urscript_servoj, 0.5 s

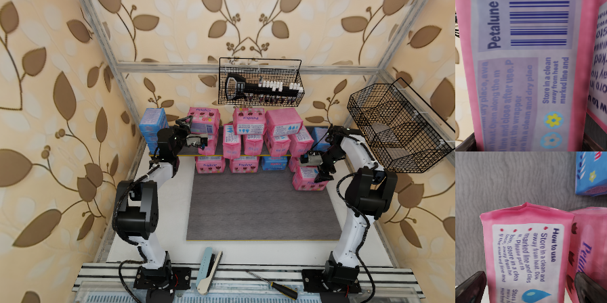R joints -8 121 110 -80 -16 -99, 406 -317 112, 1 28 -96, 100 1 1, 92. L joints -1 102 65 36 19 91, 539 236 277, 94 -35 -1, 0 2 -100, 74. Camera -123 69 882, 64 1 -77, 1 -100 0
servoj([-0.1427, 2.1117, 1.9123, -1.3910, -0.2774, -1.7219]) # right
rq_move(2) # right
servoj([-0.0159, 1.7747, 1.1411, 0.6350, 0.3369, 1.5803]) # left
rq_move(53) # left

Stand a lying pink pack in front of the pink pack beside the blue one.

servoj([-0.1640, 2.0896, 1.9972, -1.5557, -0.3634, -1.7101]) # right
rq_move(0) # right
servoj([-0.0159, 1.7747, 1.1431, 0.6321, 0.3368, 1.5812]) # left
rq_move(185) # left
